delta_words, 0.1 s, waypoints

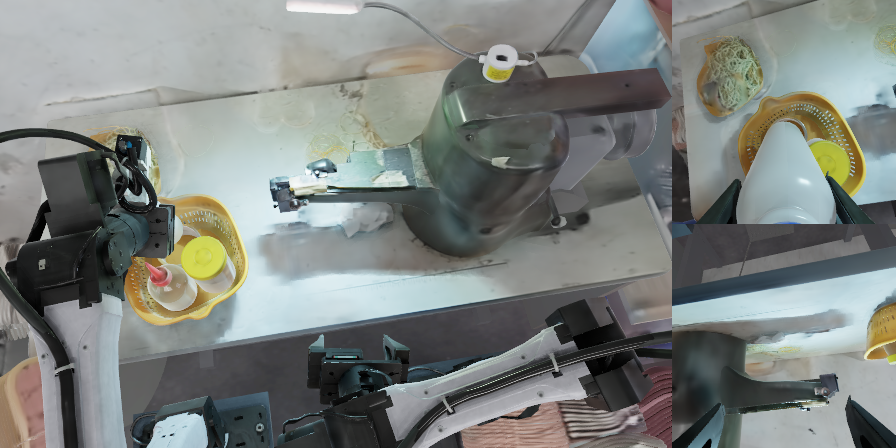R 33 709 111, -7 73 68, -100 -8 -1, 86. L -260 627 270, -9 83 56, 99 12 -3, 56. Camera 874, 1 92 38, 100 -1 0

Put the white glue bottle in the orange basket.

R left 1 tipaway 0 close 1 L left 6 down 6 away 3 tipaway 1 ccw 1 tipright 1 close 40
